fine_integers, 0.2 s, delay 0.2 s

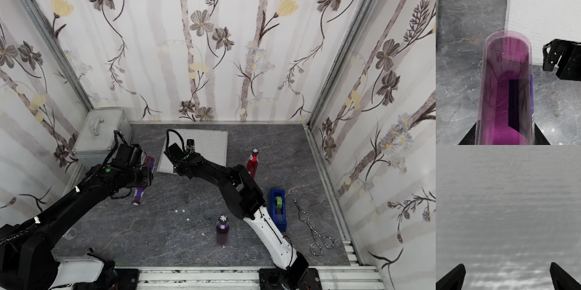R 455 54 24, 60 -3 -80, -5 -100 0, 94. L 322 214 141, 51 -9 -85, 2 -99 11, 49. Camera -125 -56 883, 63 -1 -77, 0 -100 1
45538,5424,2407,29622,-780,9918,9440,32213,21401,14127,29283,777,8091,4916

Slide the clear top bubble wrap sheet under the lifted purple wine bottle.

41740,4082,98,29747,-321,8065,9440,33751,20920,15769,28740,790,9172,3472
